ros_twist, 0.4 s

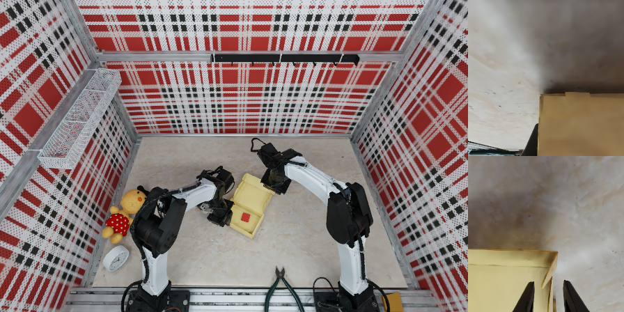R 387 -98 89, 17 -3 -99, -49 -87 -6, 29. L 266 88 29, -18 -28 -94, 87 -49 -2, 2. Camera -96 57 911, 62 1 -78, 1 -100 0

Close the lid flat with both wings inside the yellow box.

right_twist: {linear: {x: -0.013, y: -0.022, z: -0.015}, angular: {x: 0.00, y: 0.00, z: 0.00}}
right_gripper: {position: 0.030}
left_twist: {linear: {x: 0.000, y: 0.000, z: 0.000}, angular: {x: 0.00, y: 0.00, z: 0.00}}
left_gripper: {position: 0.000}
